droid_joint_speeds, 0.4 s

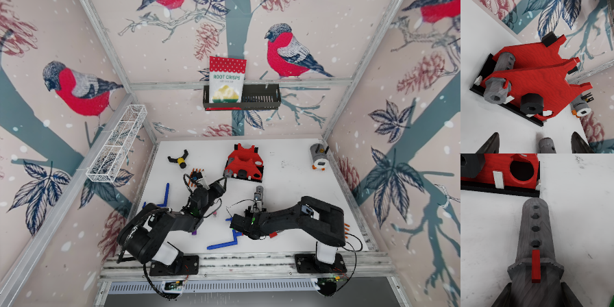R joints 70 106 51 -27 58 73, 239 -69 48, 81 -23 -54, -20 -97 11, 38. L joints -33 85 17 57 -3 -54, 334 111 143, 86 -46 -21, -14 -60 79, 60. Camera -124 54 897, 64 1 -77, -1 -100 -2

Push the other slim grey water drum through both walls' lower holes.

[-0.04, 0.19, -0.05, 0.50, 0.12, -0.28, 0.73, 0.00, 0.00, 0.00, 0.00, 0.00, 0.00, 0.35]
